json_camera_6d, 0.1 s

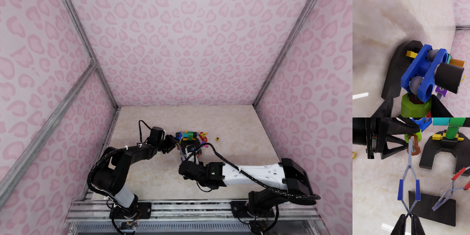R 56 247 761, -30 1 95, 95 -10 30, 11. L -2 159 904, 69 5 72, 52 -72 -45, 47. Camera 872, -1 -66 -75
{"right": {"position": [0.056, 0.247, 0.761], "rotation": [-0.096, -0.995, -0.014, 0.950, -0.096, 0.297], "gripper": 0.011}, "left": {"position": [-0.002, 0.159, 0.904], "rotation": [-0.502, -0.687, 0.525, 0.523, -0.725, -0.449], "gripper": 0.047}}

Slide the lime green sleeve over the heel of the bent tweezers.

{"right": {"position": [0.056, 0.247, 0.761], "rotation": [-0.096, -0.995, -0.014, 0.950, -0.096, 0.297], "gripper": 0.000}, "left": {"position": [0.005, 0.157, 0.905], "rotation": [-0.504, -0.692, 0.517, 0.511, -0.721, -0.467], "gripper": 0.048}}
